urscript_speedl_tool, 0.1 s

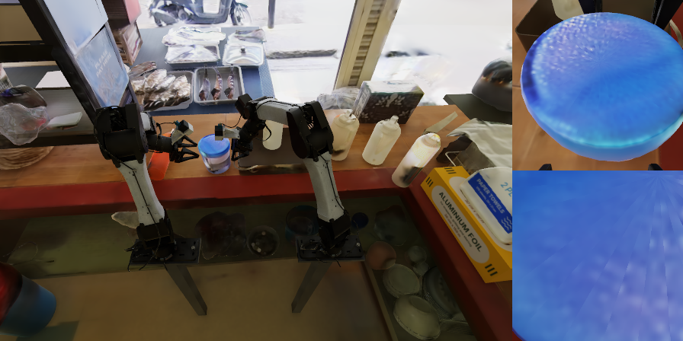R -77 726 704, -49 87 -6, -8 2 100, 58. L -224 703 695, 84 49 23, 25 3 -97, 57. Camera 796, 1 76 65, 100 -1 0

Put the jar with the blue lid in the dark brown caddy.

speedl(in_tool([0.029, -0.016, 0.008, 0.06, 0.01, -0.01]), a=5) # right
rq_move(100) # right
speedl(in_tool([0.010, 0.030, 0.023, -0.12, 0.01, -0.06]), a=5) # left
rq_move(102) # left
